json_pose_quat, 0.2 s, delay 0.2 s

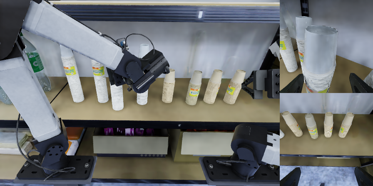R 109 -312 227, 84 1 -54, 2 -100 1, 92. L 286 106 205, 89 44 -11, 45 -89 11, 78. Camera -252 26 430, 84 0 -53, 1 -100 1
{"right": {"position": [0.109, -0.312, 0.227], "rotation": [0.000, -0.877, -0.011, -0.480], "gripper": 0.092}, "left": {"position": [0.286, 0.106, 0.205], "rotation": [0.114, -0.716, -0.209, -0.657], "gripper": 0.078}}

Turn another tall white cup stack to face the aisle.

{"left": {"position": [0.309, 0.131, 0.204], "rotation": [0.153, -0.733, -0.179, -0.638], "gripper": 0.067}}
